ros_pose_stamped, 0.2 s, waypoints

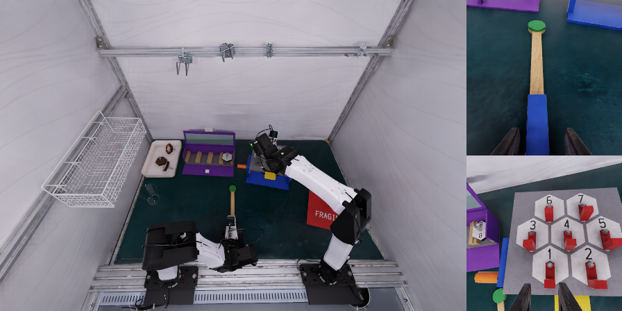R 407 -88 255, 72 -10 -69, -23 -97 -10, 25. L 182 61 35, 88 -8 -46, -6 -100 7, 37. Camera -133 64 887, 66 -1 -75, -2 -100 0
right_pose: {position: {x: 0.4067, y: -0.0885, z: 0.2546}, orientation: {x: 0.911, y: -0.125, z: 0.393, w: 0.001}}
right_gripper: {position: 0.0252}
left_pose: {position: {x: 0.1819, y: 0.0615, z: 0.0347}, orientation: {x: 0.855, y: -0.006, z: 0.517, w: 0.044}}
left_gripper: {position: 0.0371}

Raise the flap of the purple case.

right_pose: {position: {x: 0.4063, y: -0.0892, z: 0.2544}, orientation: {x: 0.912, y: -0.123, z: 0.392, w: 0.001}}
right_gripper: {position: 0.0249}
left_pose: {position: {x: 0.1719, y: 0.0630, z: 0.0706}, orientation: {x: 0.851, y: -0.014, z: 0.513, w: 0.111}}
left_gripper: {position: 0.0376}
